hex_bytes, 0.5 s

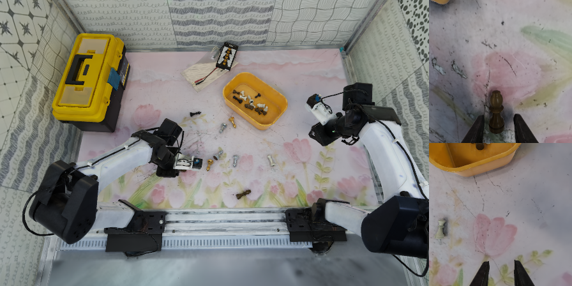R 323 706 308, -18 95 27, 86 1 51, 25. L -149 813 215, 18 98 -4, -11 -2 -99, 30. Camera 838, -1 93 36, 100 2 0

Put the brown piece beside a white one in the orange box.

800800800800800800B707EA80286C800800800A4D
